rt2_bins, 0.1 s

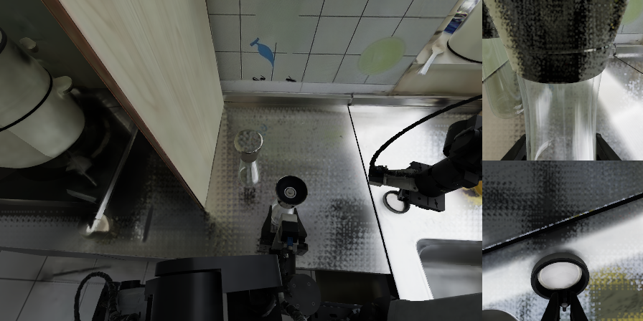R 285 -375 231, 9 -5 -99, 96 -28 10, 12. L 219 -70 242, 100 -4 -6, -5 -100 0, 55. Camera 61 0 747, 51 7 -86, 8 -100 -3

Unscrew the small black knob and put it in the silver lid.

0 128 127 126 128 129 127 227 128 128 128 128 128 128 214
